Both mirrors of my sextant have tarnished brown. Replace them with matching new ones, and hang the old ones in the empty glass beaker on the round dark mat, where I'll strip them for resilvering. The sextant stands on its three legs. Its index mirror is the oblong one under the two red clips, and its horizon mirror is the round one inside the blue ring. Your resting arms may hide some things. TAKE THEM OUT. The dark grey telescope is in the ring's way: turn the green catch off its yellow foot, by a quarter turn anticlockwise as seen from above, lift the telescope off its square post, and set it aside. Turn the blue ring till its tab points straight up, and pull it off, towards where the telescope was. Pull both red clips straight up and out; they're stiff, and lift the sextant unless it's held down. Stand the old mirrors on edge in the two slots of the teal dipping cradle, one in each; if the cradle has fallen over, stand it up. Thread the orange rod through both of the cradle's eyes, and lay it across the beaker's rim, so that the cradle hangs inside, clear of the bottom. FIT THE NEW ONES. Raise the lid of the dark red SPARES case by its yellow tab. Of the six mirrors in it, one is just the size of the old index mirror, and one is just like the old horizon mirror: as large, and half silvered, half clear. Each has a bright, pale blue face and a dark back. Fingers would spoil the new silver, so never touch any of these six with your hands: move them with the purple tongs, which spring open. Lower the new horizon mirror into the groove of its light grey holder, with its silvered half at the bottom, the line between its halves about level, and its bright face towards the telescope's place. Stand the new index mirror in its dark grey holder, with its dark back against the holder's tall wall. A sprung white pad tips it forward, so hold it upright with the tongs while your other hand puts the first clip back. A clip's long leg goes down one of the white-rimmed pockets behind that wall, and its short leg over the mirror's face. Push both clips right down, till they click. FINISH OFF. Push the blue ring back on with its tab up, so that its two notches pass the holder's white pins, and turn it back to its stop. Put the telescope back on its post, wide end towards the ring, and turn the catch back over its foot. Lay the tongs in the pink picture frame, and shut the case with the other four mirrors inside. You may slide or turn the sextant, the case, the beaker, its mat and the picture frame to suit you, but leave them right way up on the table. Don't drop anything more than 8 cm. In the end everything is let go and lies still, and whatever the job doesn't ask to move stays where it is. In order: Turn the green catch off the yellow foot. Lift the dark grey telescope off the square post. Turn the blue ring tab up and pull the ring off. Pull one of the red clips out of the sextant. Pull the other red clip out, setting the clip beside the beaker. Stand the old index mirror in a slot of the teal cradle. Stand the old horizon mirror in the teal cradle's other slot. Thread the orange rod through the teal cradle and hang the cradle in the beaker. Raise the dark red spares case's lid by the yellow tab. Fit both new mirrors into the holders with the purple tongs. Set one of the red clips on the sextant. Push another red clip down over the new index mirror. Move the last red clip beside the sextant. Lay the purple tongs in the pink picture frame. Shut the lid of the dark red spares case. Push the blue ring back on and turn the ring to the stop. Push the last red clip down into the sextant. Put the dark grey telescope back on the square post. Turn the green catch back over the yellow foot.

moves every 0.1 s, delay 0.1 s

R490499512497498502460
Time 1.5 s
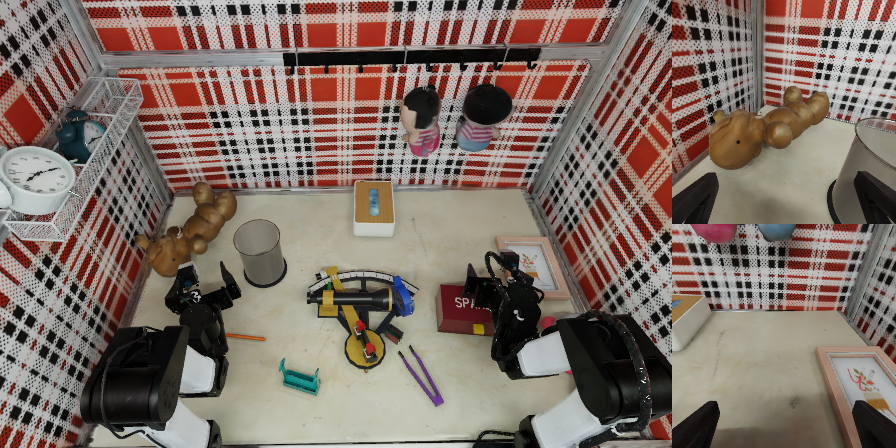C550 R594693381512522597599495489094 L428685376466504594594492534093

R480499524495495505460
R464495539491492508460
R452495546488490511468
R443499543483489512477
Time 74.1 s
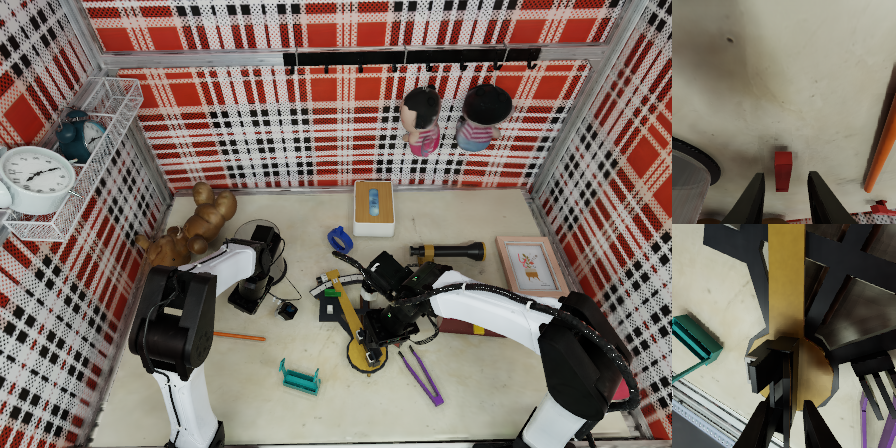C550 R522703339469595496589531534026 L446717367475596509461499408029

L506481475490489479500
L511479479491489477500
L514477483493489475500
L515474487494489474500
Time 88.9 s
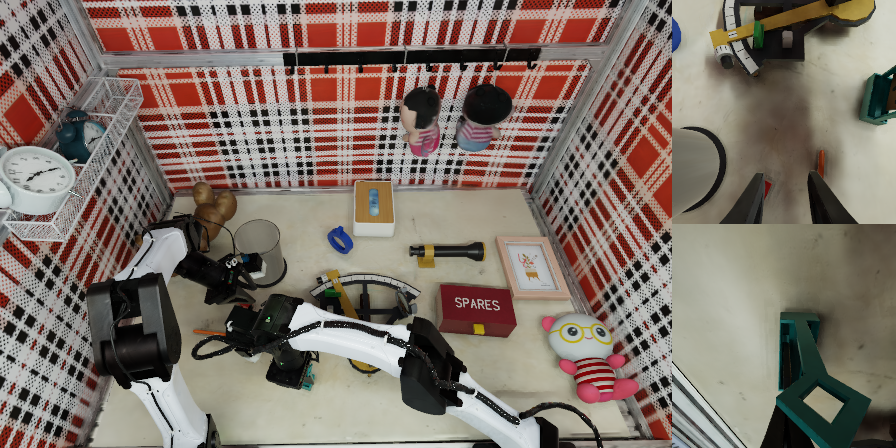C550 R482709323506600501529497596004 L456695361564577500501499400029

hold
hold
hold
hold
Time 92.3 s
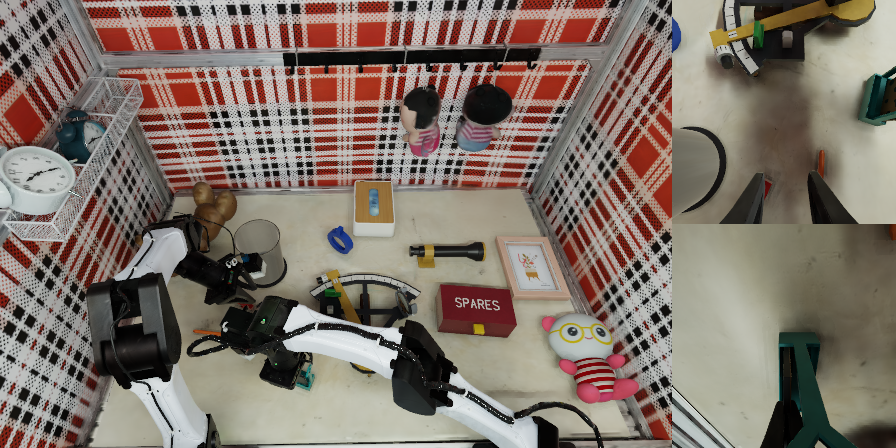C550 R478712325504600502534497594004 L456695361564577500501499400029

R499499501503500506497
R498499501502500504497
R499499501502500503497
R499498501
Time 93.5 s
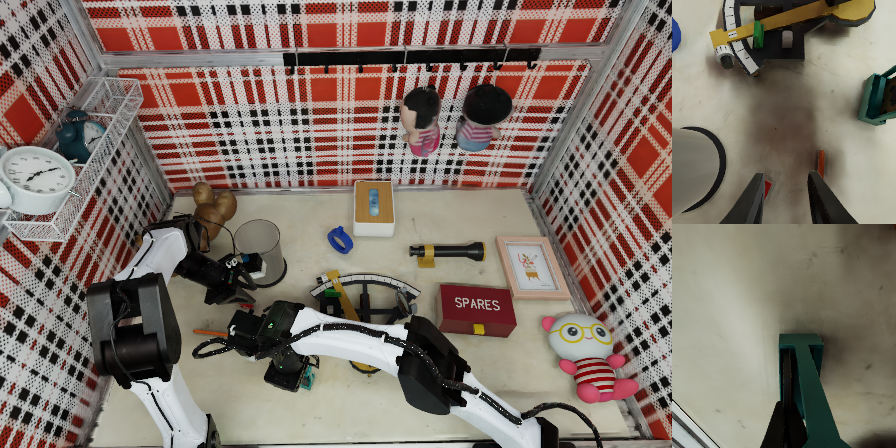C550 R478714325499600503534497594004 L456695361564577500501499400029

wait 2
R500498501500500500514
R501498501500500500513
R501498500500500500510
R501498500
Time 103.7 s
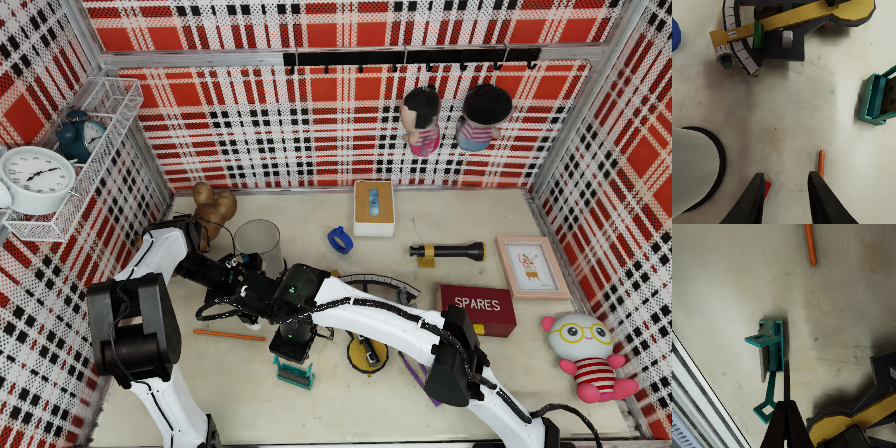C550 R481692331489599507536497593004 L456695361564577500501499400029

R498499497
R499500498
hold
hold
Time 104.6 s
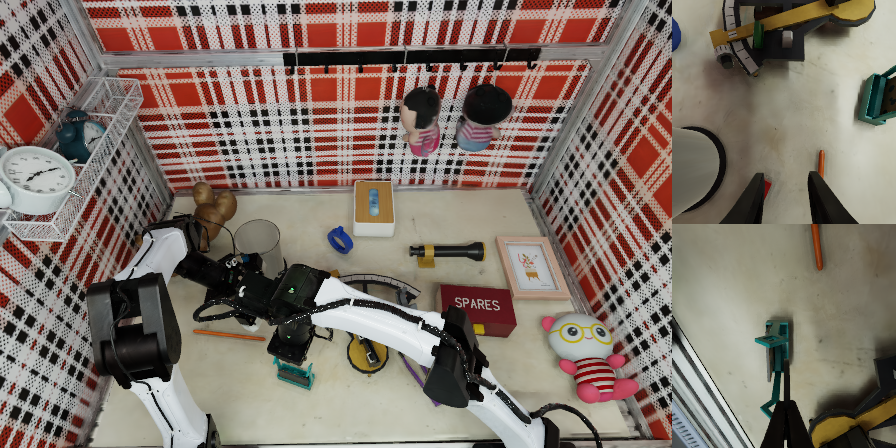C550 R480691330488599506535499594004 L456695361564577500501499400029

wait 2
R500509500500500498497
R500519500499500496497
R499527500499500495497
R499532500499500494497
R499532500499500494497
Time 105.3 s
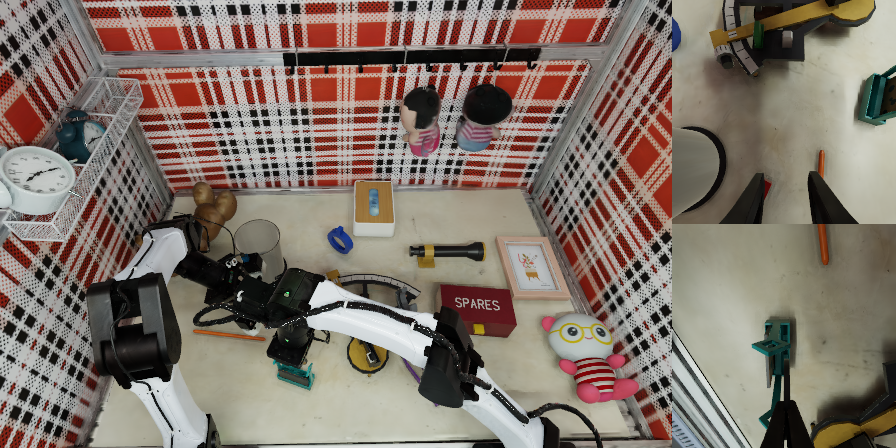C550 R480696330491600504535499594004 L456695361564577500501499400029

R499532499499500494497
R500523500499500496497
R501513501
R501504501
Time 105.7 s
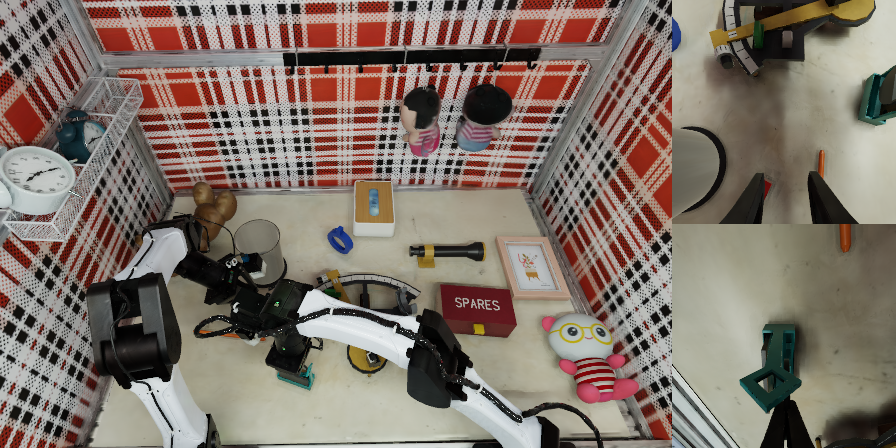C550 R479705329497600502534499594004 L456695361564577500501499400029

R501501501
R502501501
R503501501
R503501501
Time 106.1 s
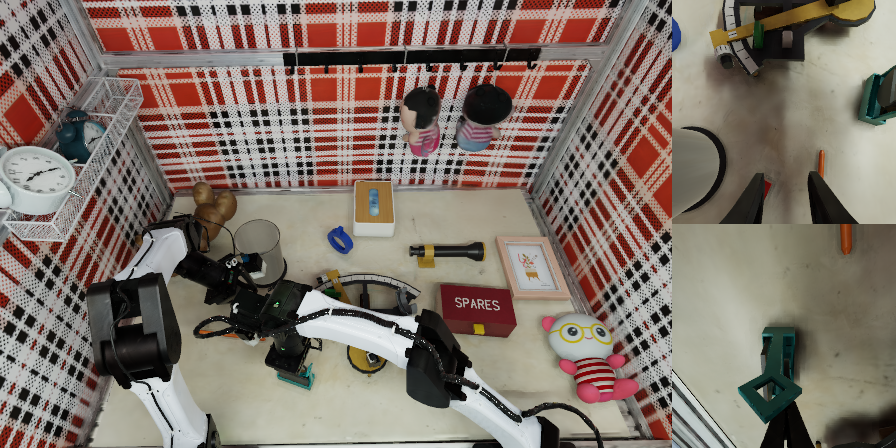C550 R479706329497600502534499594004 L456695361564577500501499400029

R502499501
R500497502
R500495502
R500496502
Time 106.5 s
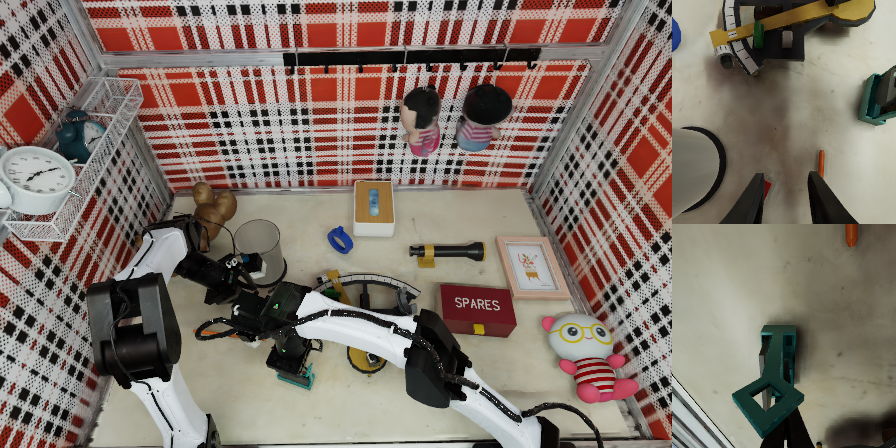C550 R480707329498600502534499594004 L456695361564577500501499400029

R500496502
R500496501
R500500502501500500497
R500503502501500499497
R500506502
R500508501501501499497
R500511501
R500513501501501498497
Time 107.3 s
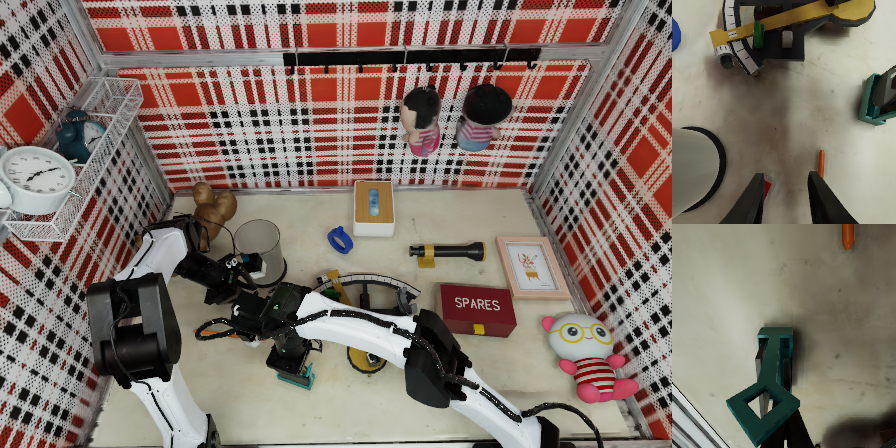C550 R480708329498600503534498594004 L456695361564577500501499400029

R499510501
R498508500
R499508500
R500508499
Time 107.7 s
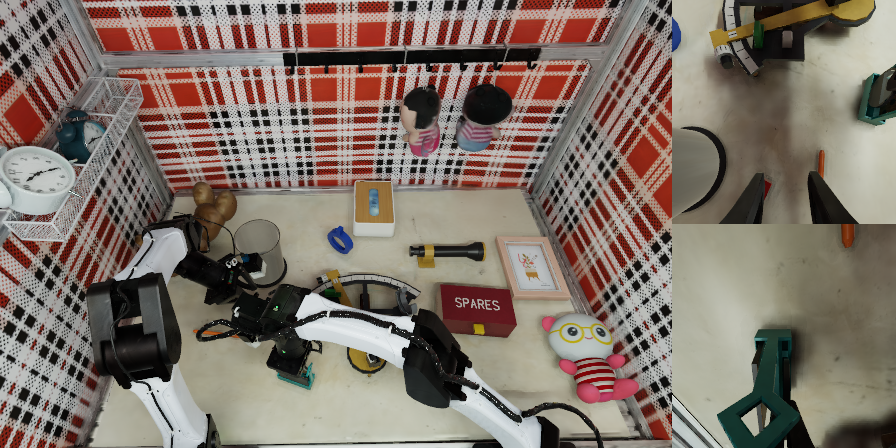C550 R480709330498600504534497594004 L456695361564577500501499400029

R500508499
R500508499
R500507499
R500507499
R500507499
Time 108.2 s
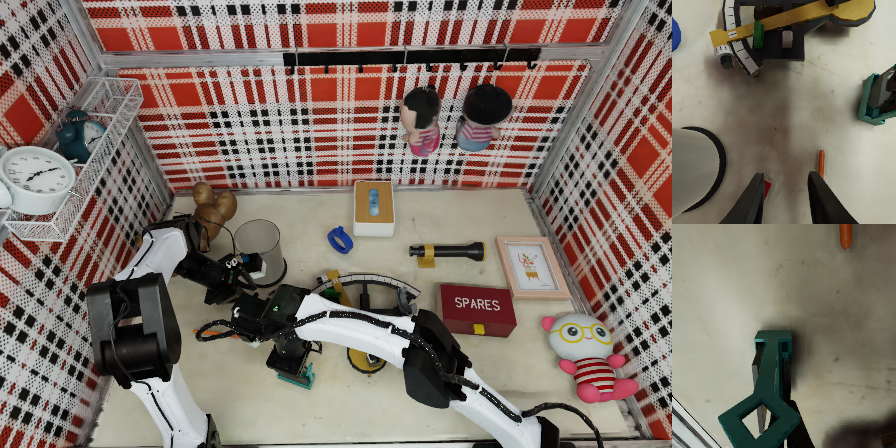C550 R479709330498600504535497594004 L456695361564577500501499400029

R500506499
R500504499
hold
hold
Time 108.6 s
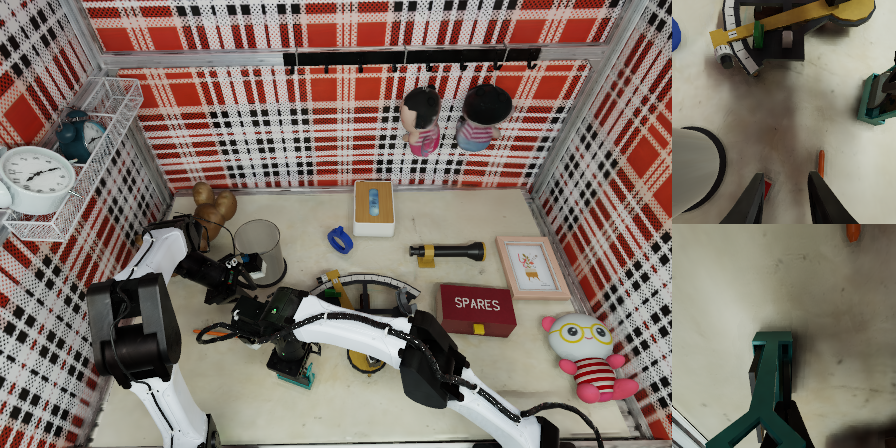C550 R480711330500600504535496594004 L456695361564577500501499400029

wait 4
R499498500
hold
hold
hold
R499499500500500500514
R499498500500500500513
R499499500500500500510
R501502500
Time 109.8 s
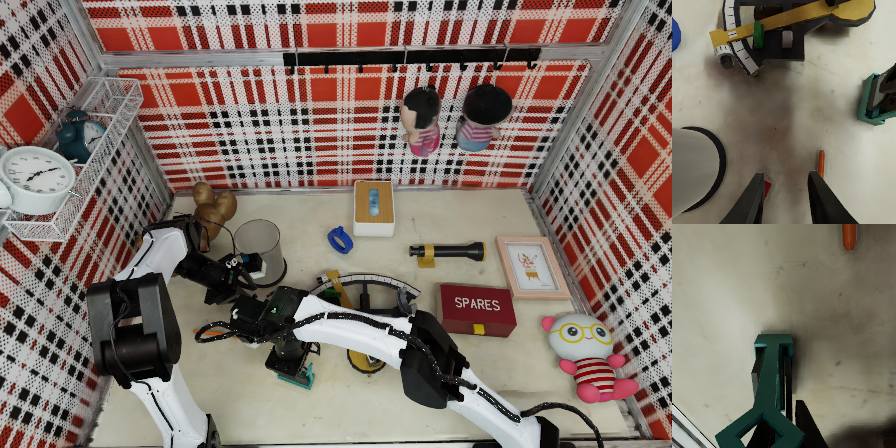C550 R479710330498600505535496594015 L456695361564577500501499400029

R503504499
R503504499
R503504499
R503504499
R503504499
R503504499
R502503499
R502502499
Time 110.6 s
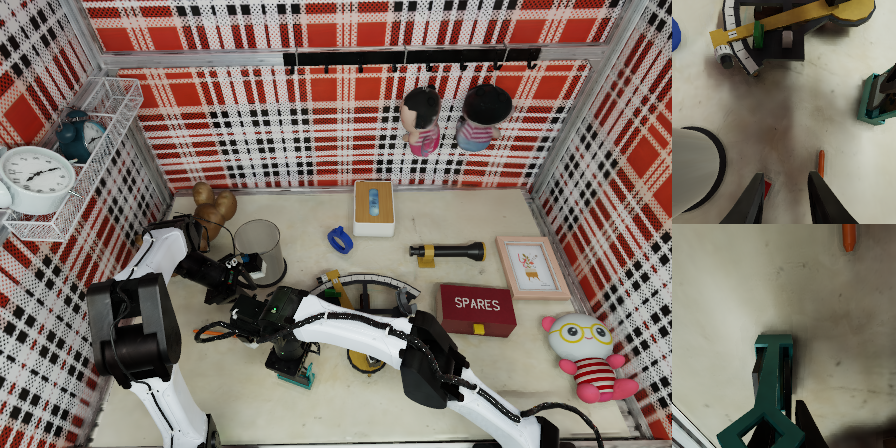C550 R479710330499600505535496594015 L456695361564577500501499400029

R502487499
R503473499
R502457499501500503500 L492505497501501505500
R501447499502500505500 L484510495502502511500
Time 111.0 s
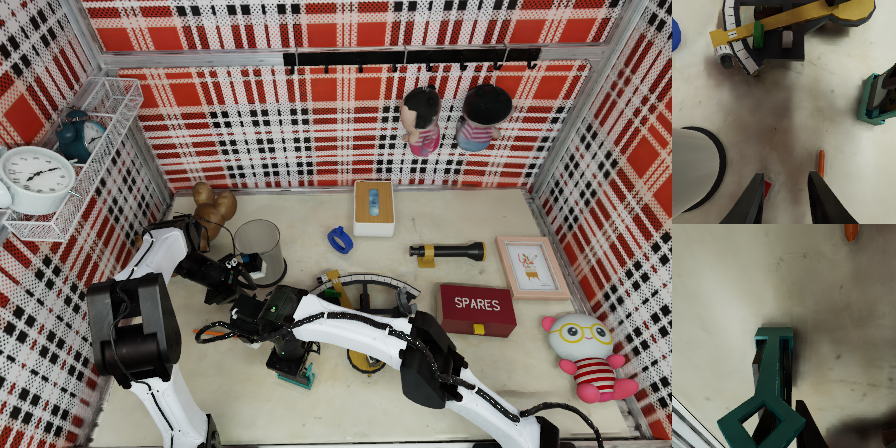C550 R480708330500600504535496594015 L456695361564577500500499400029

R503438494507499508500 L472516492503503518500
R504426489512497512500 L462518491505504524500
R507432479519495512500 L454515491507505528500
R506437474525494513500 L450513492507506530500
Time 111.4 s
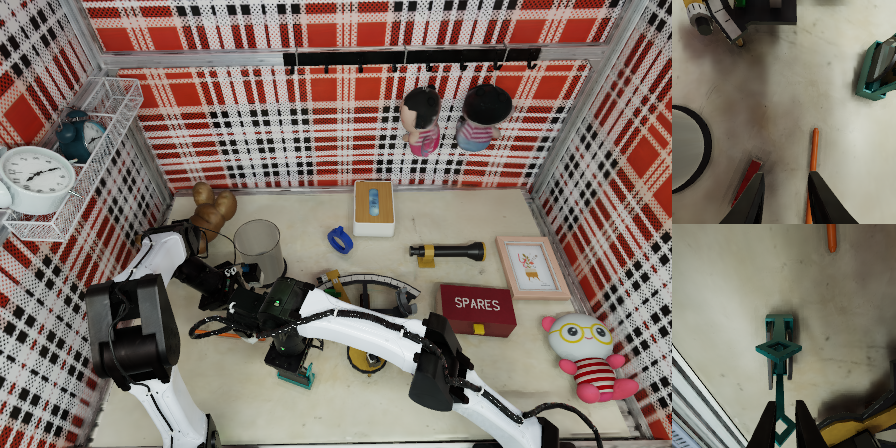C550 R481696327498600509533493594015 L450701358552585497498498400029

R505459474529493512500 L448512492506507531500
R504480477531494511500 L446513492505507531500
R507498483532495511500 L447514491504506531500
R509502488532496512500 L447514491504506530500
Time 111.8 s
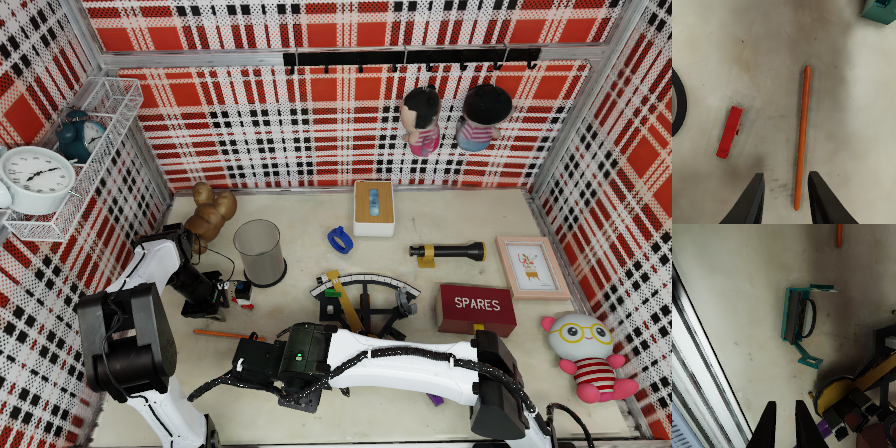C550 R488690313494595530521472594015 L436706355528596498493500400029

R510501493533496516500 L456516494503505525500
R509497495532495519500 L463519497503504521500
R510497500532495521484 L474513502504502514500
R509498503531494522484 L483506504504502510500
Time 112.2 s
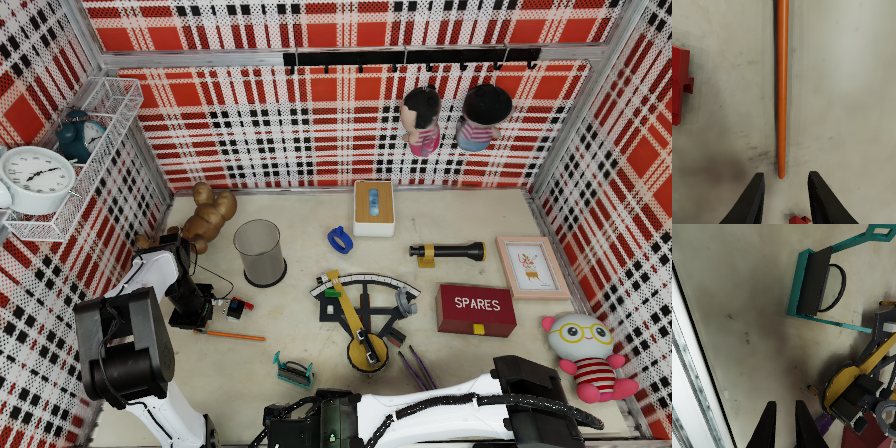C550 R499701305489583554510447584010 L426712351507600496488497401029

R503500511529495523500 L488499506504501506500
R497499518527495523500 L491498505503501505500
R479495530523496523500 L493498503502500503500
R464490538519497522500 L494497502502500503500
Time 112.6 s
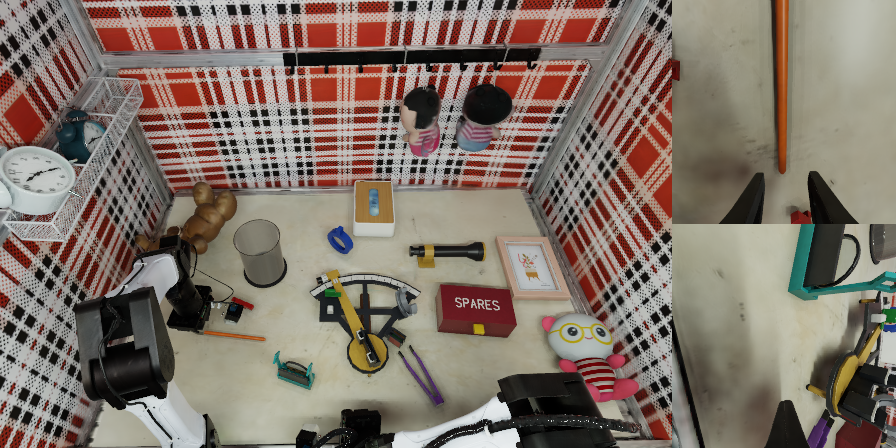C550 R508711306478566571506428569000 L423713352502600498488498401029

R455484539514498520500 L495497502502500502500
R457485540511500516500 L497498501
R470484526508500511500 L498498500
R479482515506500509500
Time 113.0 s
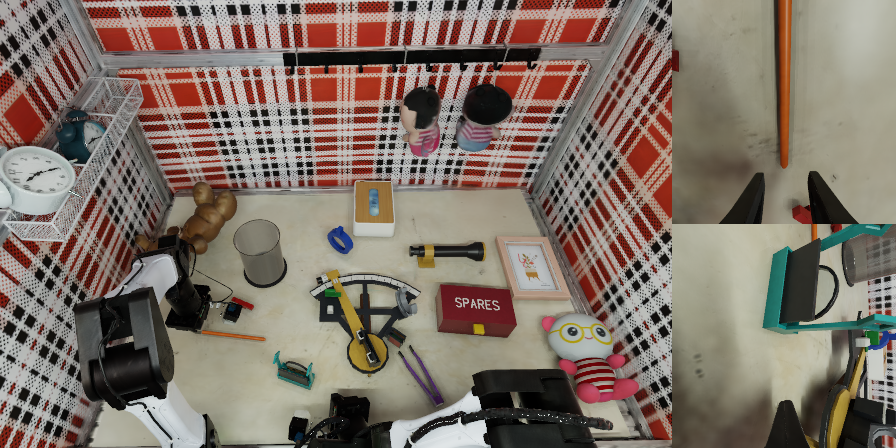C550 R500713316469556577512422561000 L422713352501600499488499401029

R484479508505500509500
R487480507504501508500
R489481507504502508500
R491482507503502507500
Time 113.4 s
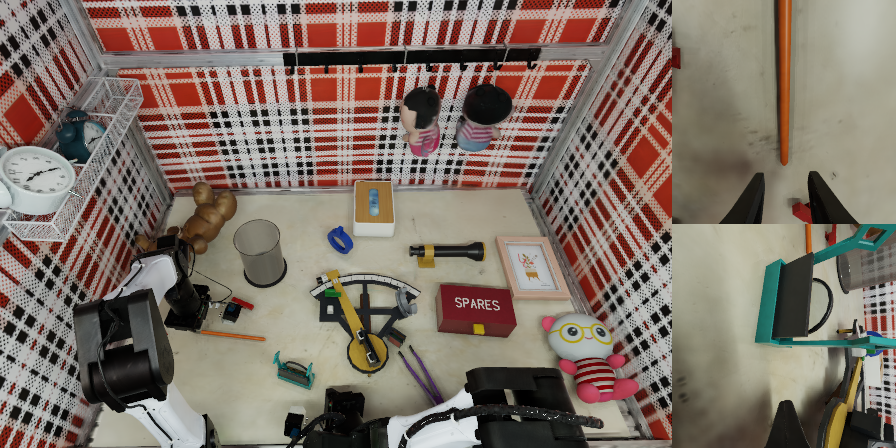C550 R498713317467554577512421560000 L422713352500600500488500401029

R492484506503502507500
R493487504502502505500
R495490503501501504500
R498493502
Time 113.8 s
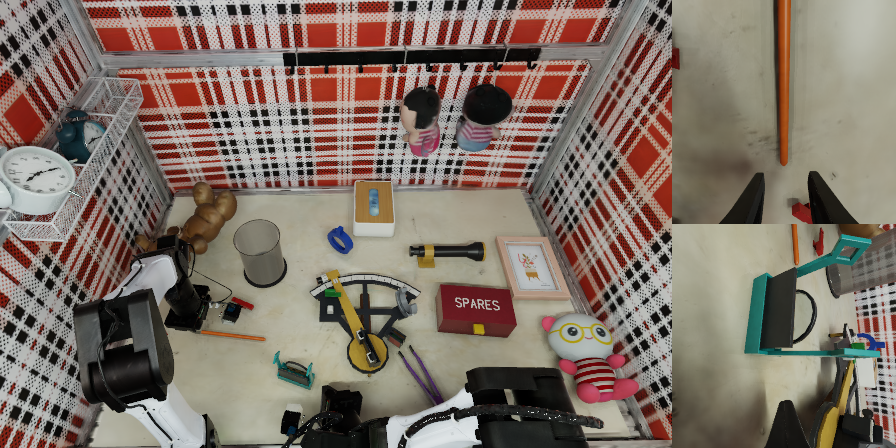C550 R496710318465550579516420558000 L422713352500600500488500401029

R500496501
R501497501
R501498500
hold
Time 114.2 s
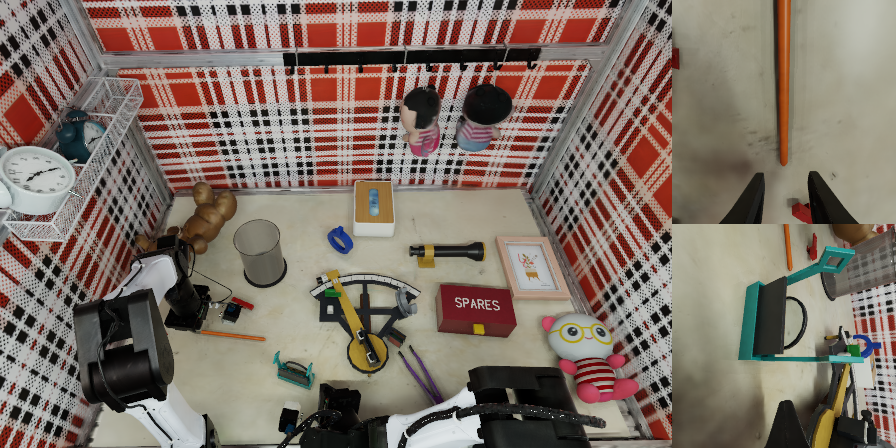C550 R495708319464549579518420557000 L422713352500600500488500401029

R502502500
R502502500
R502502500
R502502500
R502502499
R502502499
R495505505500501499500 L500511501
R488508511499503499500 L499521502
R484509513499503499500 L499526502
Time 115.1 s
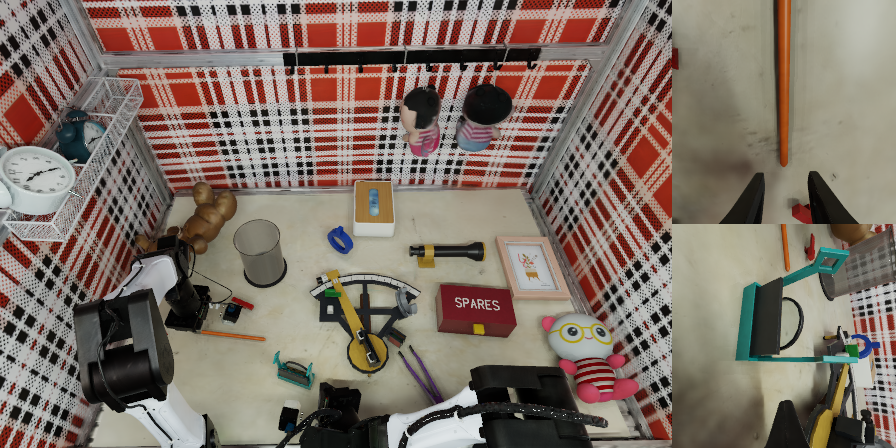C550 R495708319465549580519420557000 L422714352500600500488500401029

R482511511 L498528503
R489512505 L498526504
R494512500499498497500 L499523504
R495510498499498498500 L499516504
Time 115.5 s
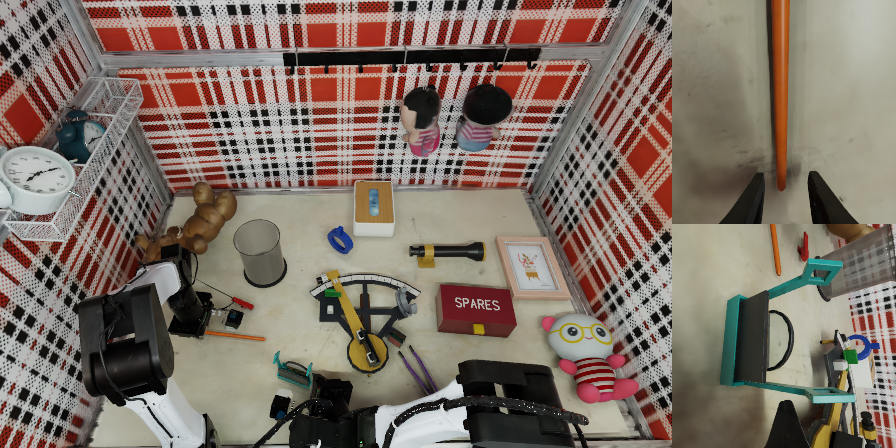C550 R491708323467548581522420556000 L422720352500600500488500401029

R495510498 L500511503
R495510498 L500508502
R495510498 L500508500
R495509498 L501508499
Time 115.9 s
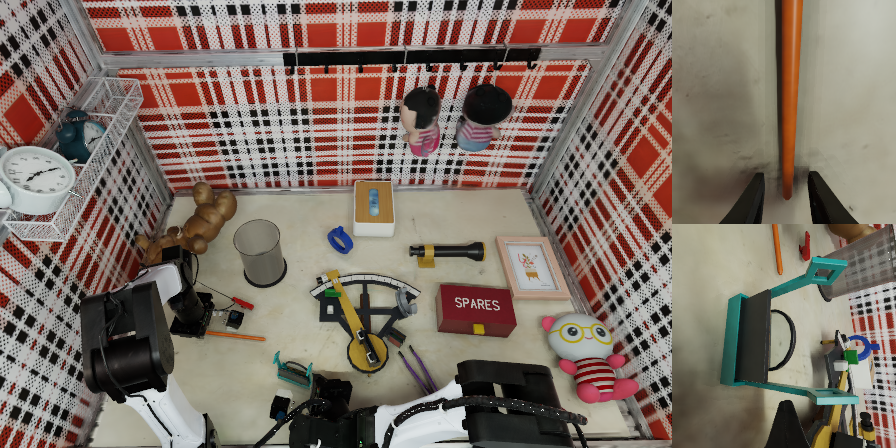C550 R491709323467549581520420556000 L421722353500600502488502401029

R495505498 L501508499
R496500499 L501506498
R497498499 L501504499
hold
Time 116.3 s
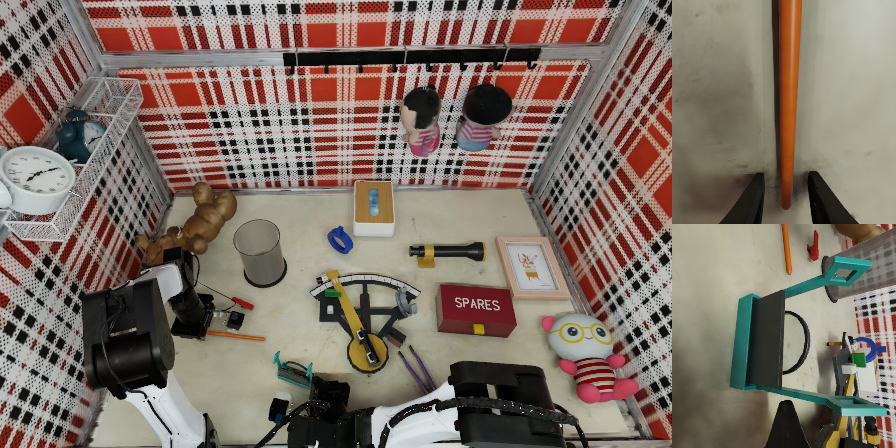C550 R490711323467550580519420557000 L421723353500600500488500401029

hold
hold
L500501500500501500471
L500501500500501500471
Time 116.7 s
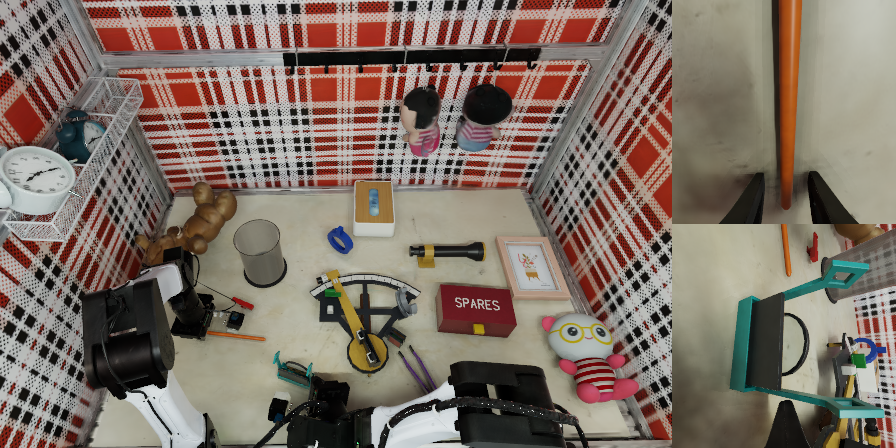C550 R490710323467550580519420557000 L421723353500600501488501401021

L501501499499501500488
L501501499499501500494
L501501499499500500494
L501501499499500500494
L501488499
L500476499
L503465495494503501494
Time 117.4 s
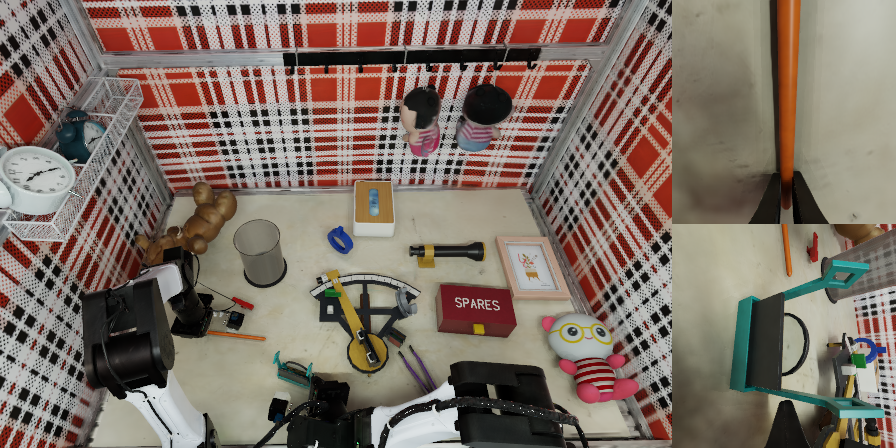C550 R490710323467550580519420557000 L421723352500600500487500401007

L505457494491506503494
L508456488486510505494
L511460480481513506494
L511465473478513506494
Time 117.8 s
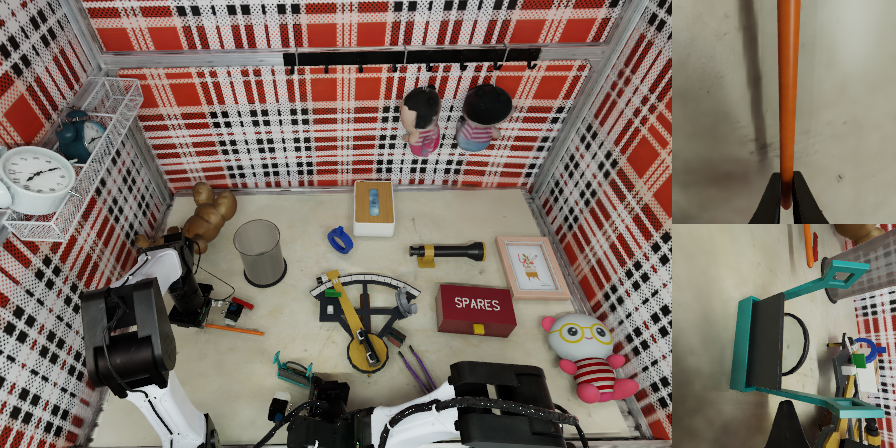C550 R490710323467550580519420557000 L423713353498600493482492402007

L510469470477513506494
L512474469479511506494
L514476471483509505494
L510481478488506504494
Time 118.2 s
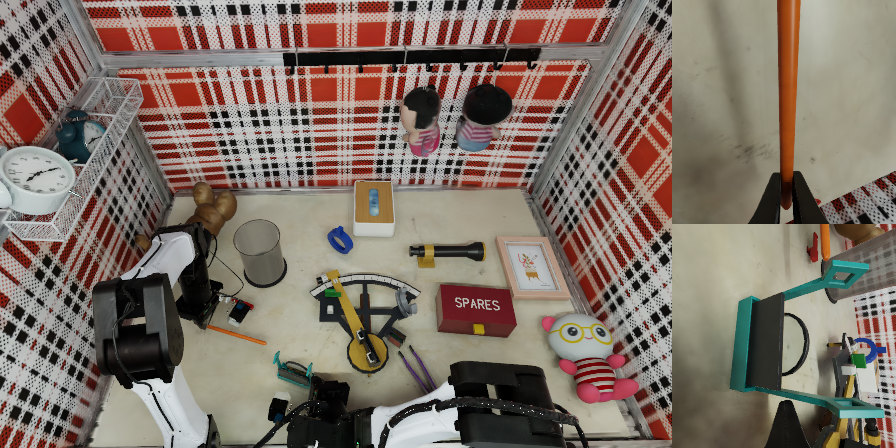C550 R490710323467550580519420557000 L427706348492597475470474408007

L503485485493502503494
L499488491496500503494
L498490494498500503494
L498490496
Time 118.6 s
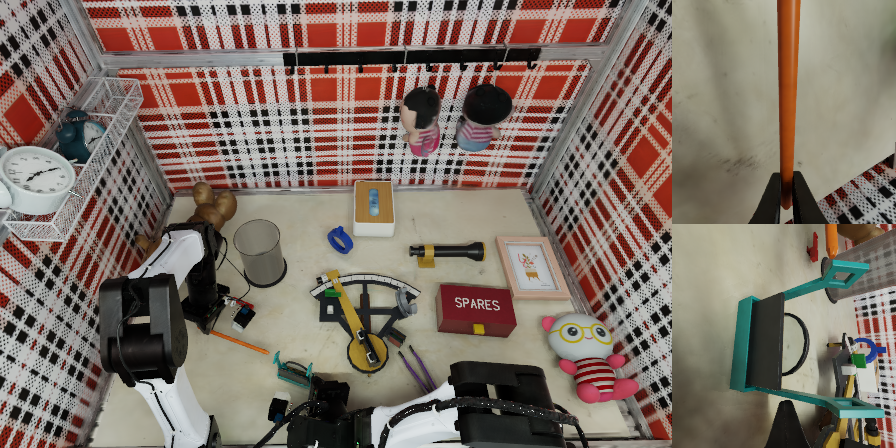C550 R490710323467550580519420557000 L430704345490595469466467412007

L498491496
L498492497
L499494498
L500495499
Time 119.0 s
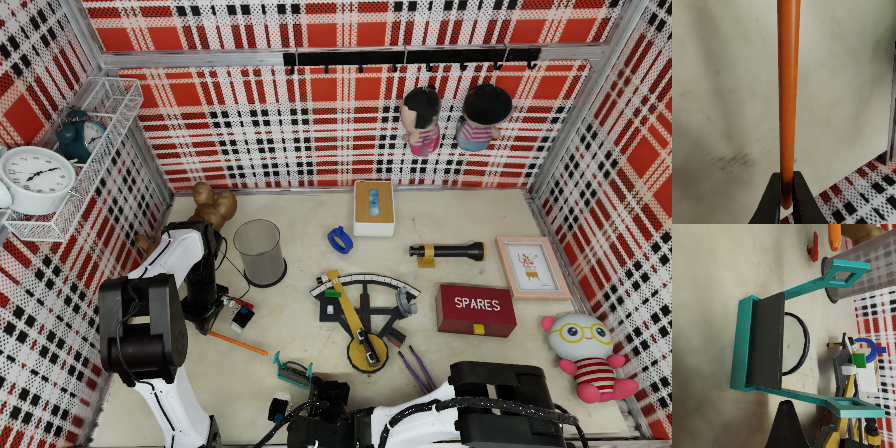C550 R490710323467550580519420557000 L429703344488594467467465412007

L500496500
L500497501
L500497501
L501498501
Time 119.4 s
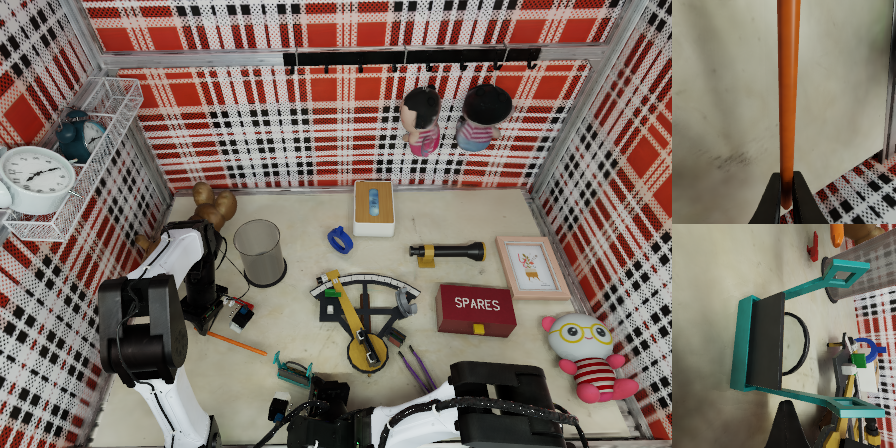C550 R490710323467550580519420558000 L429702343488594467468465412007

hold
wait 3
L505502498500500499494
L509503496
L508503496
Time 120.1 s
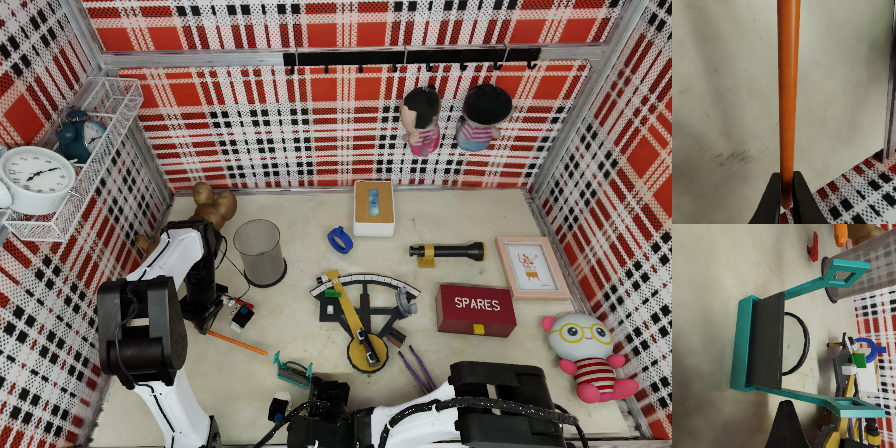C550 R490710323467550580519420558000 L429701344487594468467466412007

L506503496
L503504497
L503504497
L503504497
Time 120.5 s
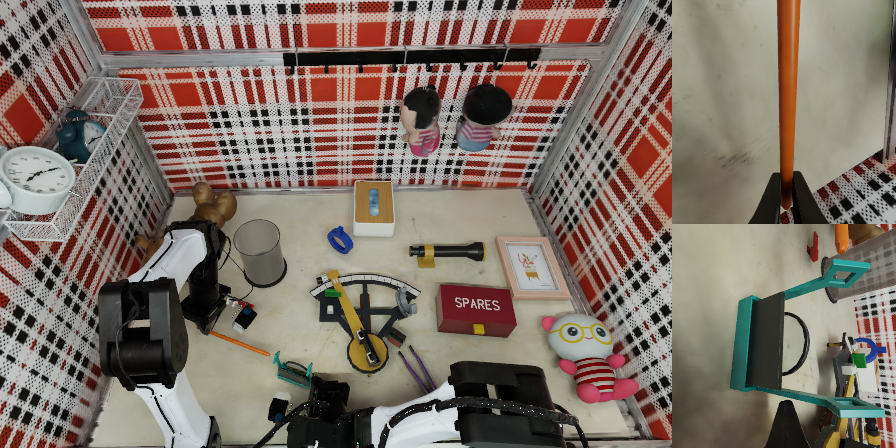C550 R490710323467550580519420558000 L430701343487594469467466412007

L503504497
L502503499
L501502500
L501501501
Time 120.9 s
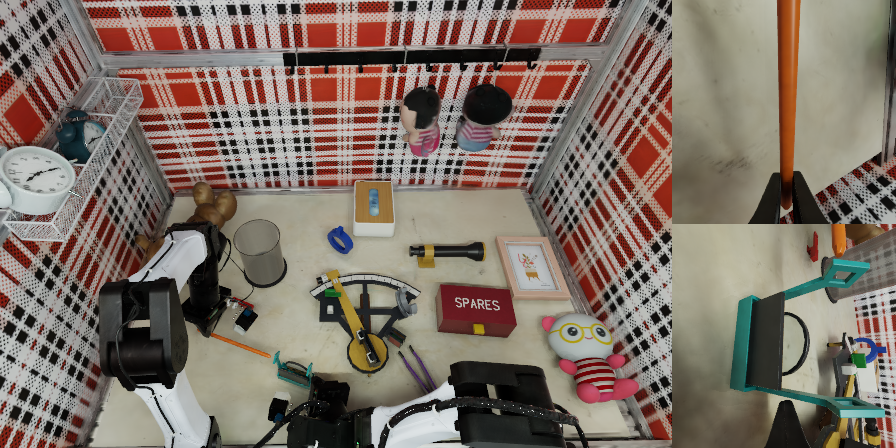C550 R490710323467550580519420558000 L431702342488594467467465412007

hold
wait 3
L502500499
L505499498499499501494
L507499497
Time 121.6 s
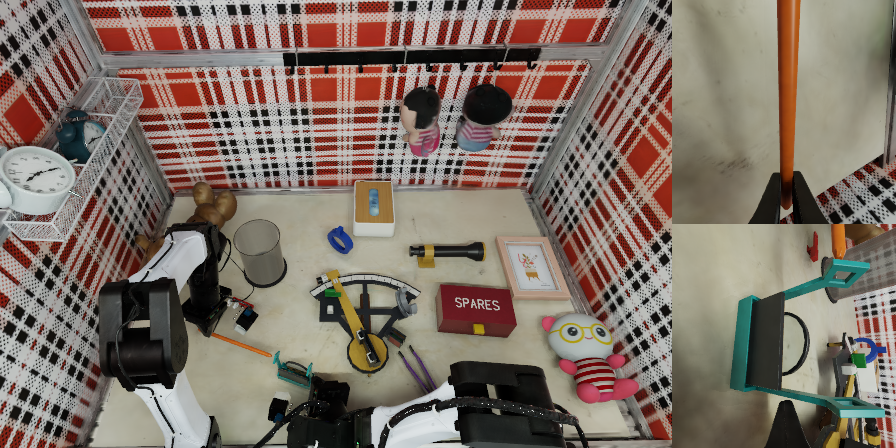C550 R490710323467550580519420558000 L431702342488594468468466412007

L509499496
L509499495
L509499494
L513499493
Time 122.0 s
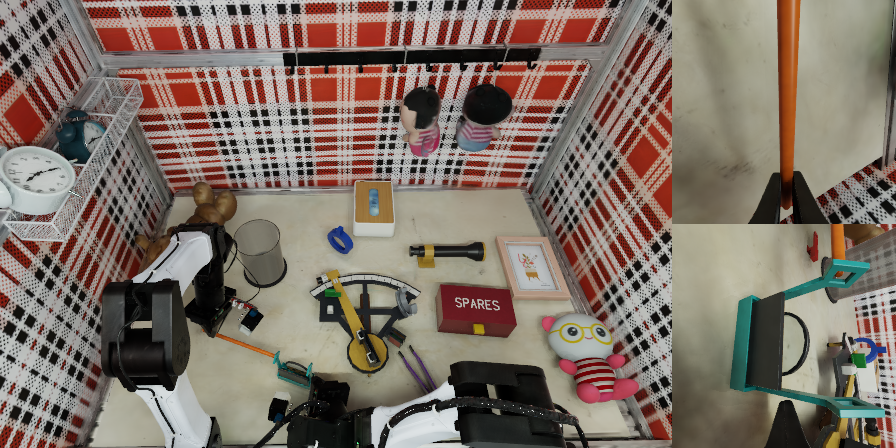C550 R490710323467550580519420558000 L434702342488594468468466412007

L516499492
L520500490
L522501489
L522500489
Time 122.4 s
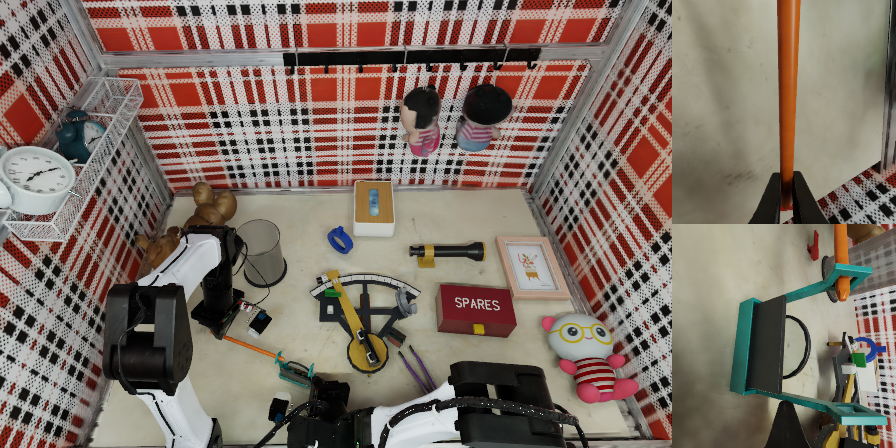C550 R490711323467550580519420557000 L439702340487594469467466412007

L520500490
L520499489
L520499489
L514499492
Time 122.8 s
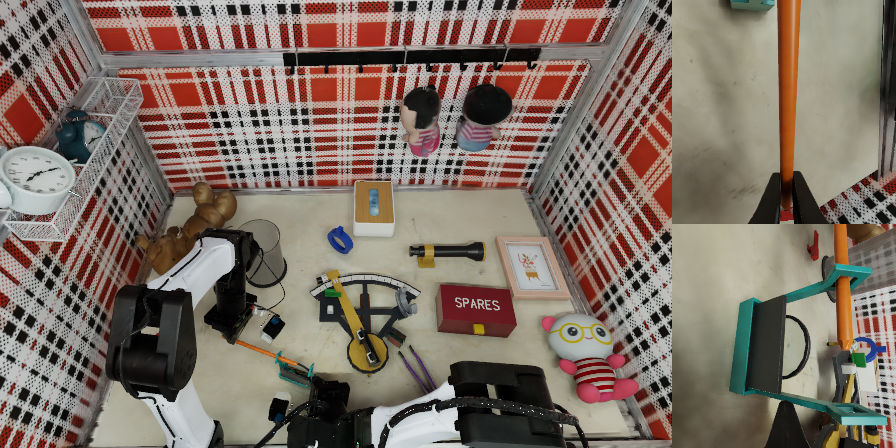C550 R490711323467550580519420557000 L446702338487594469467466412007

L507500494
L502500496
L500500497
L500499497
